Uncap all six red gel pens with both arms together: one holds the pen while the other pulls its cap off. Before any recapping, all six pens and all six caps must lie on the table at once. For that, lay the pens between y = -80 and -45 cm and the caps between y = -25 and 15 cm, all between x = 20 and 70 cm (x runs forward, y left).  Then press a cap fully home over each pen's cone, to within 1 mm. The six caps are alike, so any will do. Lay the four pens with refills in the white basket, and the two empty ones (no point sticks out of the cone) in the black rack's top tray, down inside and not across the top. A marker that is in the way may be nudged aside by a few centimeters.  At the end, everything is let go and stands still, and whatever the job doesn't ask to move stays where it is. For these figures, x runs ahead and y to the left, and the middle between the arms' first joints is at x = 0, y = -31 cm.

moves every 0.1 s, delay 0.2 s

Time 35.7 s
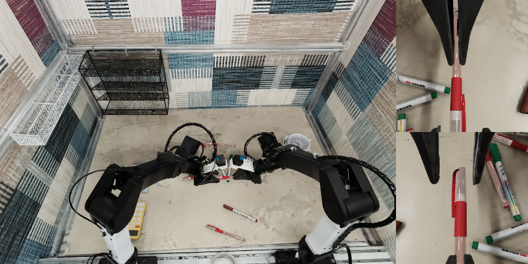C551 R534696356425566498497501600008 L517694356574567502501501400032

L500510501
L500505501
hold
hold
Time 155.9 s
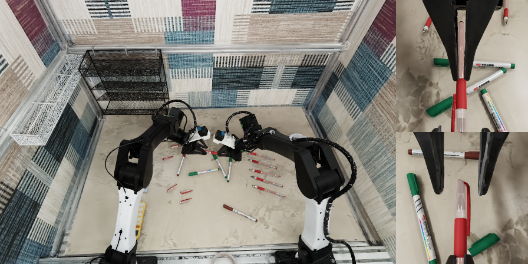C551 R520696384426567511515500599008 L507694388581557486483499401031

L502508500
L502507501
L502507500
L501507500
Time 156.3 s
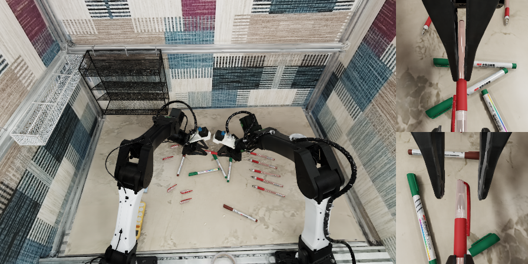C551 R520696384426567511515500599008 L507695388581557486483500401031

L501507500
L501506500
L500506500
L500504500
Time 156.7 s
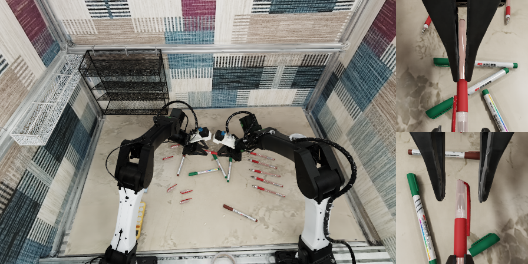C551 R520696384426567511515501599008 L508695388580558486483500401031

hold
hold
hold
hold
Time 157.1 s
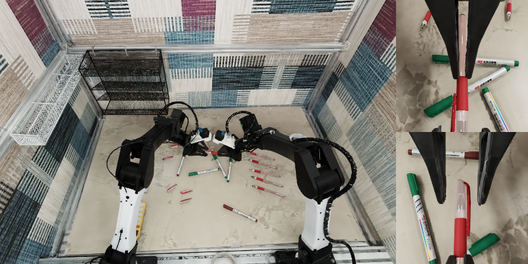C551 R520696384426567511515501599008 L508697388580558486484499401031

L500499500500500500469
L500499500500500500469
L500499500500500500487
L500499500500500500488
L500499500500500500488
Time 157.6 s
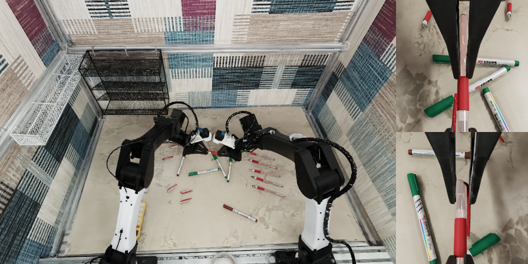C551 R520696384426567511515501599008 L508697388580558486484499401013

L500499499500500500488
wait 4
R504500499 L496499500
R508500499 L493499501
R515500498 L485499502
R522500496 L479499504
R532500496 L470498505
R543499496 L459498509
R545495504503502498493 L456495515502497498490
R540489510504502499493 L459494519502494497490
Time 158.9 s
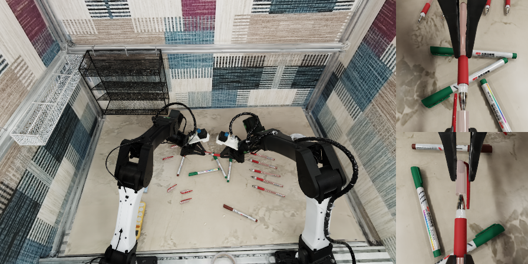C551 R527699383426567509517505598008 L501698389579560486485497401013

R532484512505501500493 L466496519501493497490
R531484516505501501493 L467499522501491497490
R531484521505502502493 L466500525501490497490
R530487523505502502493 L466500527501489497490
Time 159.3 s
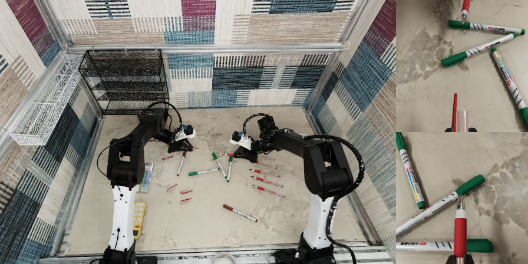C551 R540701386429569513523505597008 L488698394580560493493498400013

R530496522503502502493 L465503530502488497490
R529505519501502502493 L464505532502487497490
R528507518501502502493 L466507531502487497490
R528508519501502502493 L466510532502487497490
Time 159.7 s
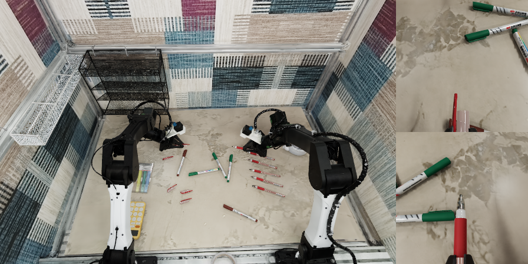C551 R552700394430569520528501596008 L477700401580560502504498400013

R528507521502502502493 L466511532502487497490
R525506520503502503493 L467511531503488497490
R516502513503501503493 L476506524503491497490
R510503510502500503493 L481506520503493498490
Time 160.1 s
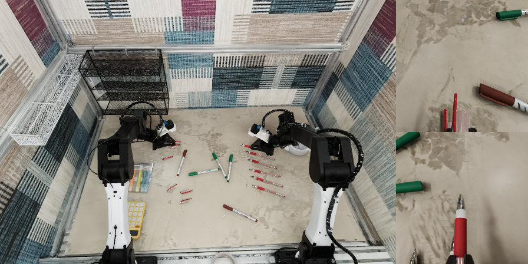C551 R562706400432570523534502594008 L467706408579560512517496402013

R507502511503499503493 L485505518504495498490
R507503512504499502493 L485507518503495498490
R507503511504499502493 L485508517503495498490
R506500510504499502493 L485505515503495498490
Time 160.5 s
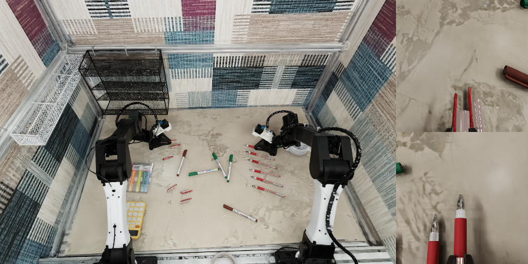C551 R566710402432570523536504593008 L463710411579560516523497403013

R503499509504499502493 L489503512503497498490
R501499508504499502493 L492503510503498498490
R499499507504498502493 L494506508503499498490
R499501506504498502493 L494507507503499498490
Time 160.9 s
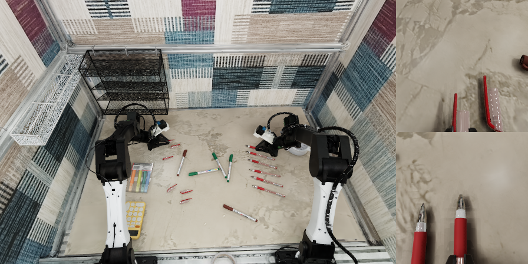C551 R567713403432570524537503593008 L460712413578559519526497403013

R499503505503498502493 L494506507503499498490
R500503504503499502493 L495504505502499498490
R501503503 L494503504
R501503501 L495502503
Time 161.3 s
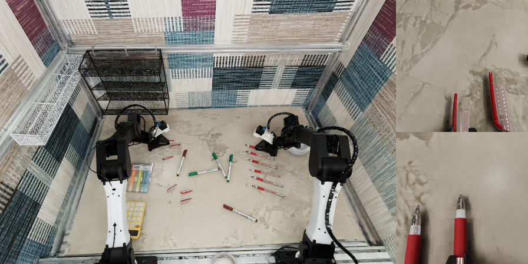C551 R567713404431568525536502593008 L460714414578559520526498403013

R501503500 L495502503
R501503499 L495502503
R501503498 L495502503
R501503498 L495502503
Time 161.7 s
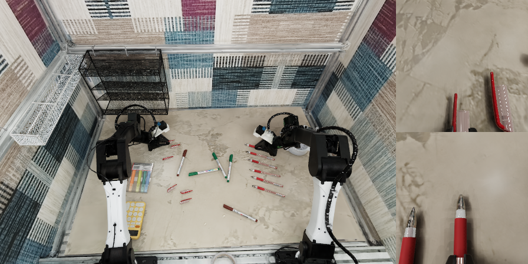C551 R567713405431567526536500593008 L460714414578559520526499403013

R501503498 L495502503
R501502498 L496502502
R501502498 L496502502
R501502498 L497502502
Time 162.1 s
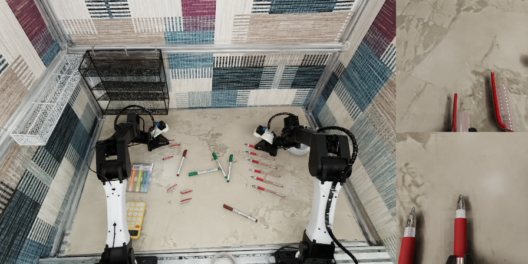C551 R567713405430567526535500594008 L460714415580556520526498403013

R501502498 L498502501
R501502498 L498502501
R501502499 L499502500
R501502499 L499502500
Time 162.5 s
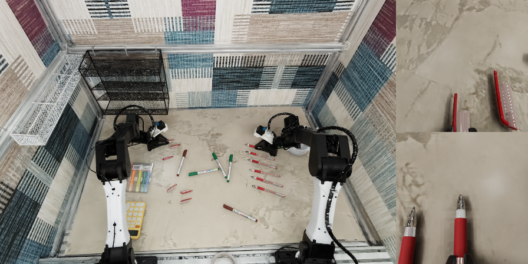C551 R567713405430566526535500594008 L459714415580556521526499404013

L499502500
L499502500
L499502499
L500502499
L500502499
L500502499
L500502499
L500502499
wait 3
R500498500499500499525 L500497499500500501520
R500494500499500499525 L500494499500500501520
R500491499499500499520 L500490499500500500517
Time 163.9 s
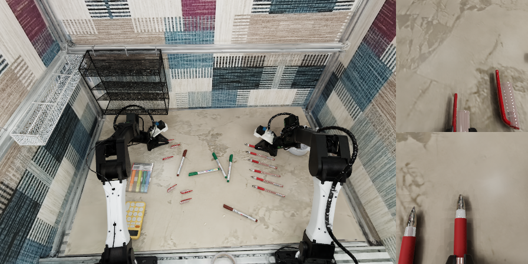C551 R567713405430566527535500594012 L459714415580557521526499404015

R497488498 L500487499
R497487498 L500486499
R497486499 L500485500
R496470500 L500470500
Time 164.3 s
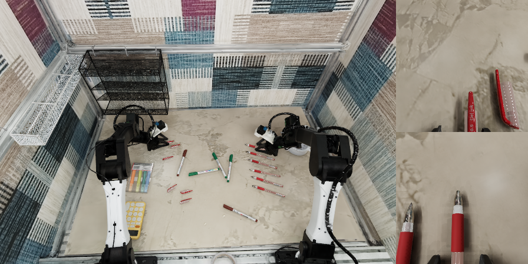C551 R568713405431567526536500593032 L459714415580557521526499404032

R496455500 L500454500
R499441498 L500440499
R501427498504499502500 L502425499503501498500
R510432491508499502500 L501430493504501499500
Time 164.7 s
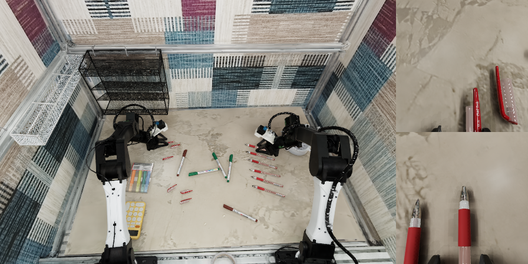C551 R569713402432570522536506593032 L458713415577561519528495404032

R519444484510499503500 L499440486505501500500
R521461477509498503500 L498454480504502501500
R513472481507497503500 L499467483503502500500
R505478486507496504500 L500478486503502500500
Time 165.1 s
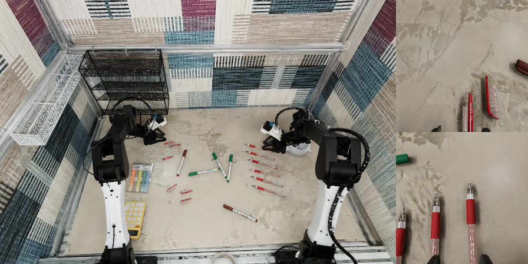C551 R576703397434571524538505592032 L456702412574564520529496404032

R501477491509496504500 L501484487504502499500
R500476492510496504500 L501484488505503499500
R501474495510497504500 L501479493507503499500
R501471499511498504500 L501474498510503498500
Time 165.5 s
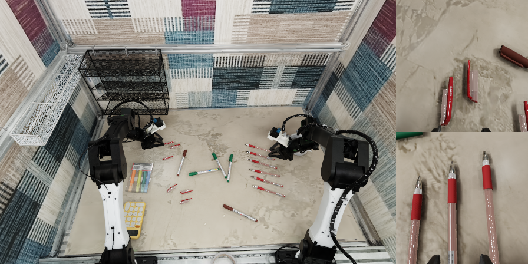C551 R580707391434572520537508592032 L455707406572568515529491405032

R499470501511498504500 L503472499510502498500
R497470502511498504500 L504472500510502497500
R497471503511498505500 L504472501509502497500
R497471504511498505500 L504473501509502497500
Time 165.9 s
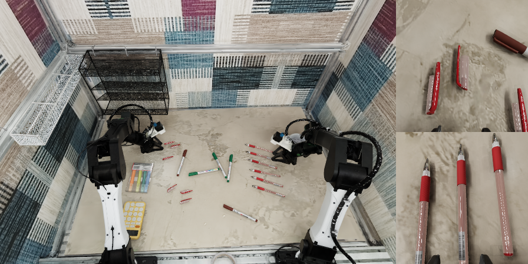C551 R583708388434572520537508592032 L453709404570570515529491405032

R498472504511498504500 L503473500509503497500
R496470507511498504500 L504472501509503497500
R494469508511498504500 L504469504509502496500
R493468510511498504500 L505468505509502496500
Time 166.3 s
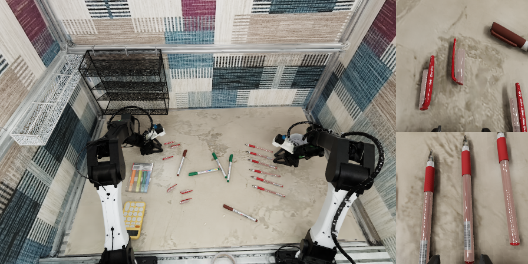C551 R585709386433572520537508593032 L453710402569571514528492404032

R492468510511498504500 L506468504509502496500
R492468510511499504500 L506467504509502495500
R492468510510499504500 L506467504508502495500
R493471509509499504500 L506470505508502495500
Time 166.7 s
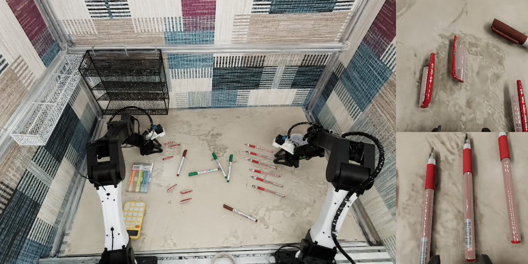C551 R585709386433571521536507593032 L453710402568571515528493404032

R494480507507499503500 L506478503506502495500
R497490505504499502500 L505488502503501496500
R499497504 L503496501
R500499503
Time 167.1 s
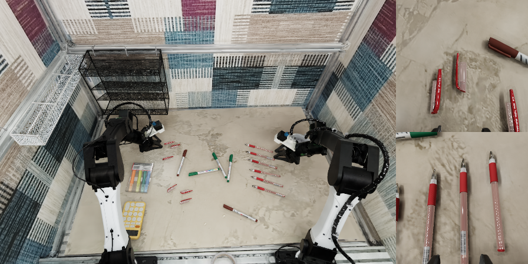C551 R583702387431567526536501593032 L454702404571568519527499404032

R501500502
R501500502 L500502500
L500502500
L500502500
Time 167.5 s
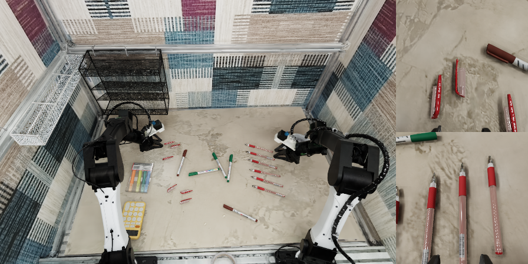C551 R583701388430567526536501593032 L454702404572567519527499404032

L500502500
L500502500
L500502500
L500502500
L500502500
L499502500
L499502500
L500502500
L500502500
L500502500
R490507503 L504504501498500504494
R480513507 L508507502497500507494
R471518510 L515511504496500514500
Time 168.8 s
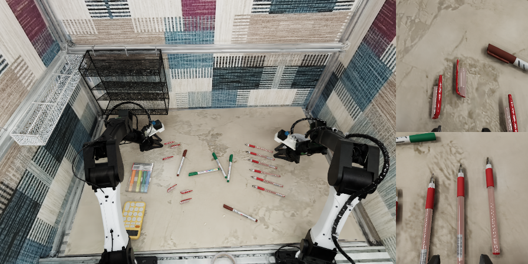C551 R583701389430567527535499594032 L454702404572567519527499404030

R467524509497500500500 L523516504493501519500
R475529506496501500500 L528520504492501523500
R485531503495503500500 L525524503490499524500
R494527500495503500500 L512525499490497519500
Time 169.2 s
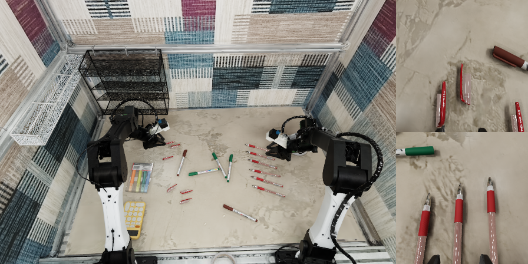C551 R573703392430566526531496595032 L461702407562576517524502403026

R498522498496503500500 L504528497490496516500
R499519498496503500500 L500528496491497514500
R499518496496502500500 L500526498493497513500
R498519494495502500500 L503523498494498511500
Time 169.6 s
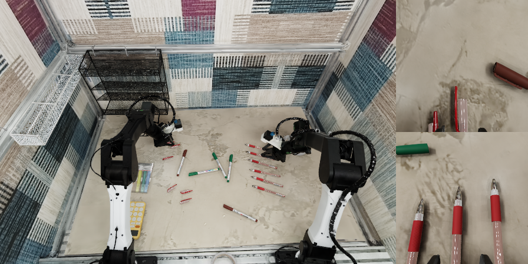C551 R572707394430566527533497594032 L466706408550586513525500403026

R498518493495501500500 L505518496495499508500
R498518492495501500500 L503517497496500505500
R498518493495501501500 L499517497497499504500
R498519493495501501500 L498519497497499503500
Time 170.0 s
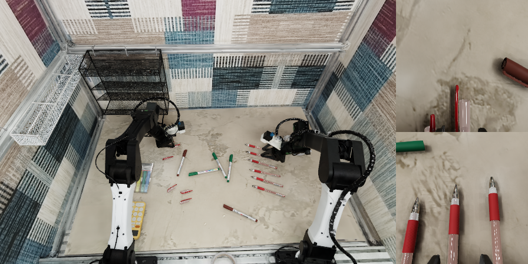C551 R572708394430566527533496594032 L467709408543589511525500403026

R498520492495501501500 L499520498497499503500
R498518492495501500500 L499522497497499503500
R498516492495501500500 L499521496497499503500
R498514493495501500500 L500519496497500502500
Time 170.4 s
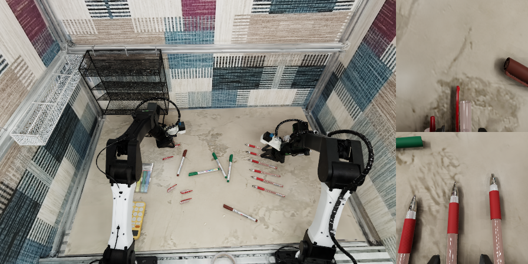C551 R572710394430566527533497594032 L467710408543590511526500403026

R498514493495501501500 L500517496497500502500
R498514492495501501500 L500515496497500502500
R498514493495501500500 L500515496497500502500
R498511493496501500500 L500515496497500502500
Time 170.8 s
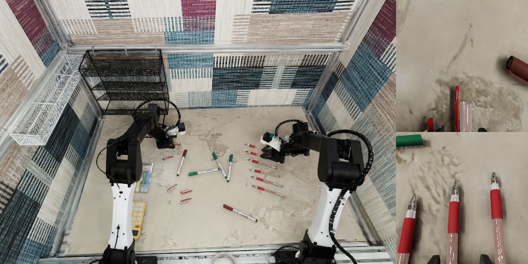C551 R572711394430566527533497594032 L466711408542590511526500403026

R499507496 L500514496497500502500
R500503498 L501510497
R500502499 L501504498
R500502498 L501502499
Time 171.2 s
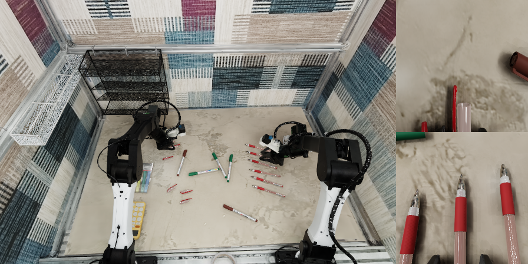C551 R571713393430567525534500594032 L466715407541591509526498403026

R500502498 L501502499
R501502498 L501499499500500501474
R501502498 L502497499500500501474
R501502498 L502495498499500500488
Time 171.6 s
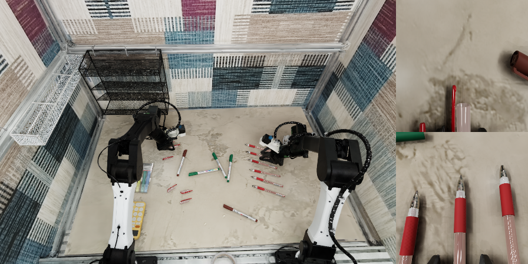C551 R571713393430566526534500594032 L466715408541591510526499403013

R501502498 L502492497499500500489
R501502498 L502490497499500500489
R501502498 L502487498
R501501499 L502487498
R501502499 L501486499
R501502499 L501470501
L501454502
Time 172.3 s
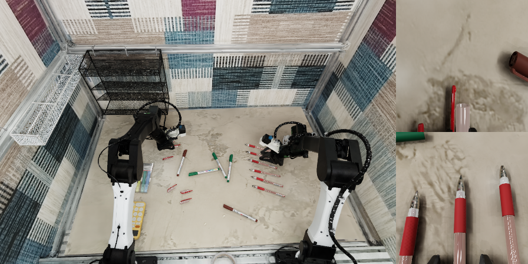C551 R571713393430566526534500594032 L466715407541591508526497404012

L500445501
L500446497
L498472490
L497493487
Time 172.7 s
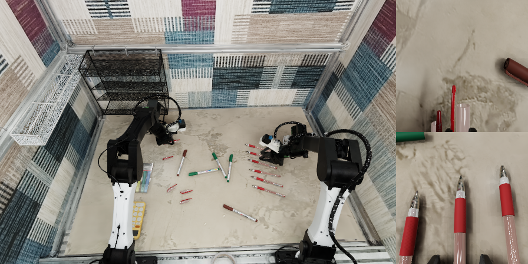C551 R571713393430566526534500594032 L466704409541591510526499404012

L496509487
L496508494503499499490
L497499504507499499490
L497490510510499499490
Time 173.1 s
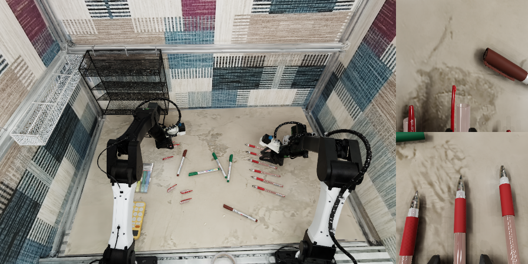C551 R571713393430566526534500594032 L466713402540592501526490404012

L498484512510499499490
L497488510508499499490
L497490509507499499490
L497493508506499499490
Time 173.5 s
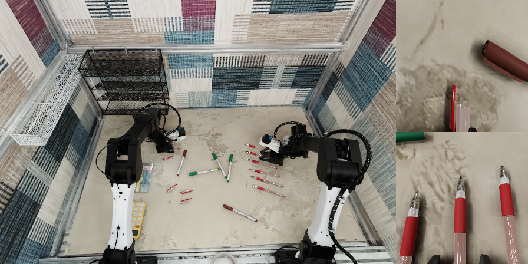C551 R571713393430566526534500594032 L466715402540591504526493404012

L497496507505499499490
L497499507504499499490
L497501506504499500490
L497500505503499500490
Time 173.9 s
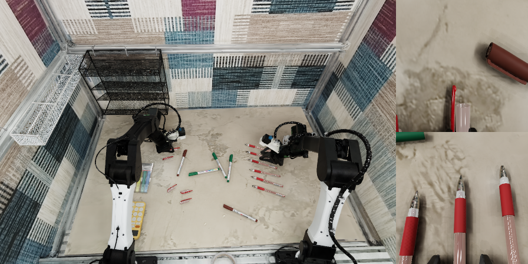C551 R571713393430566526534500594032 L466715403541591507526495404012

L496500504
L496500504
L496500504
L496500503
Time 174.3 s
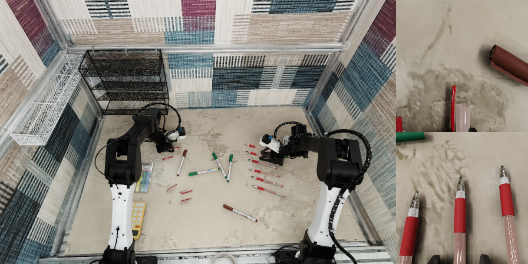C551 R571713393430566526534500594032 L466715403541591508526496404012

L496500503
L496500503
L496500503
L496497503502499500521
L496493503502499500521
L496490503502499500517
L495487503
L495487503
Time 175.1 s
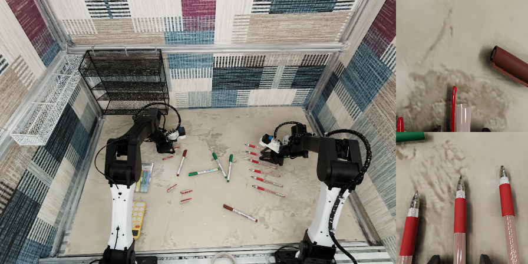C551 R571713393430566526534500594032 L466715404541591508526497404032

L496486503
L496471503
L496456504
L495443504
L495437502503499498500
L489448495504499491500
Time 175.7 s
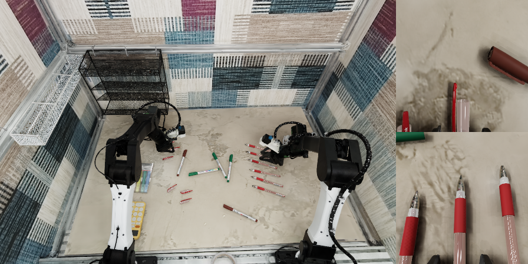C551 R571713393430566526534500594032 L466709405541591509527497404032

L483459489505500485500
L478470488507500478500
L477476493510501476500
L488477500512502480500
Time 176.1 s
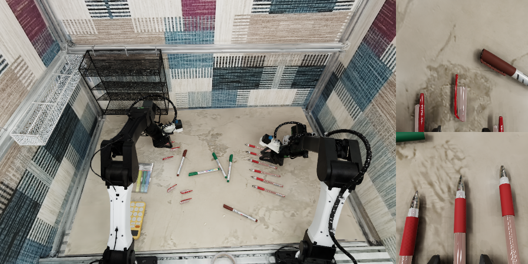C551 R571713393430566526534500594032 L462703401548587508529493404032

L497478504513504483500
L501476506514504486500
L502477505513504487500
L500478504512503489500
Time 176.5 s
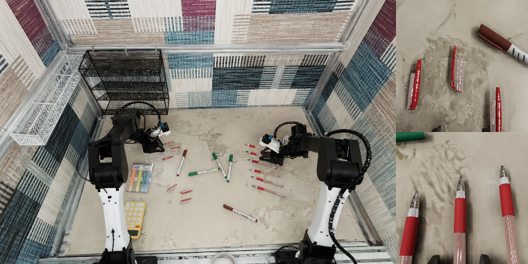C551 R571713393430566526534500594032 L457706400560579511529491405032

L496477506511502490500
L495478505511502490500
L496479504510502490500
L496481503509502491500
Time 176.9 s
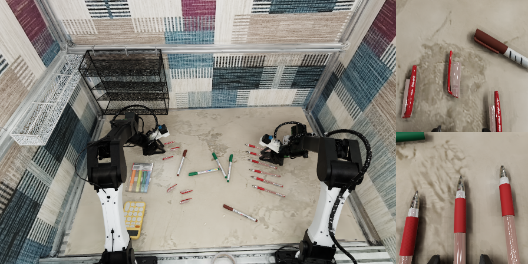C551 R571713393430566526534500594032 L456707399566574514528493404032

L498480503508501493500
L499479504508501494500
L500480503507501495500
L500478504507501496500
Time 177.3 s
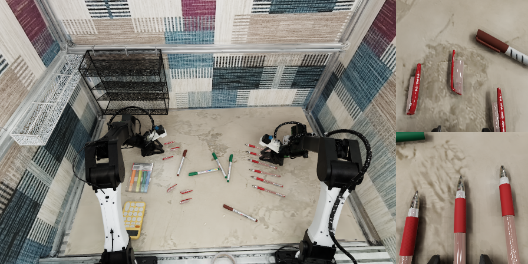C551 R571713393430566526534500594032 L455708399569571515527494404032

L499478504506501496500
L499478503506501497500
L499479503505501497500
L499482502505501498500
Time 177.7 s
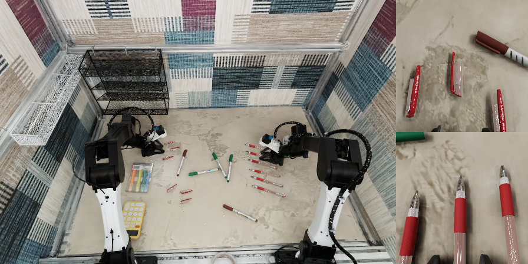C551 R571713393430566526534500594032 L455707400570569516527495404032

L500488501503501499500
L500496501
hold
hold
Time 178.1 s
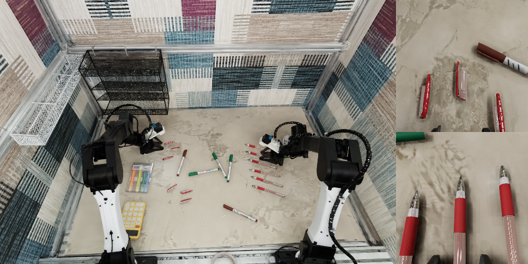C551 R571713393430566526534500594032 L455702400572567519526500403032

hold
hold
L500502500
L500503500
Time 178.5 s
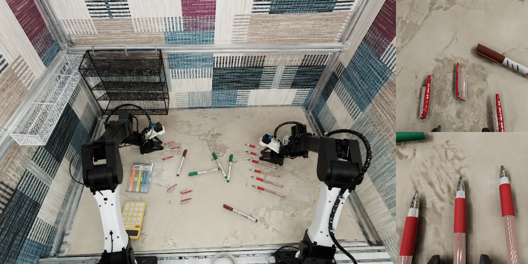C551 R571713393430566526534500594032 L455701401572567519526500403032

L500504500
L500503500
L500503500
L500504500
L500504500
L500504499
L500504499
L500504499
L500504499
L512511503
L523516506
L529521507499501500500
L527519505
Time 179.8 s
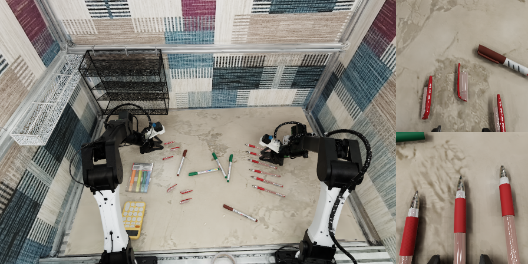C551 R571713393430566526534500594032 L456702402572567520526500403032

L519520504
L511519504
L509519504
L509518503
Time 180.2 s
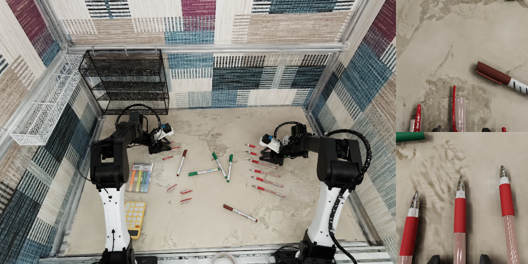C551 R571713393430566526534500594032 L464706403573567517524500403032

L509516501
L507514500
L504514500
L502515499
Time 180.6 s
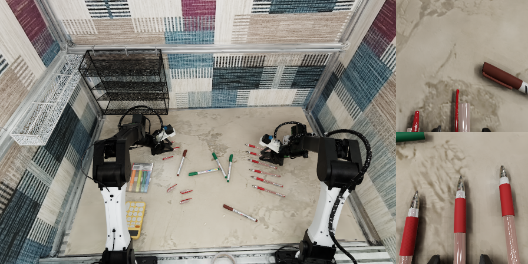C551 R571713393430566526534500594032 L466710404572567518524500403032

L502516498
L502515498
L502512498
L502509499
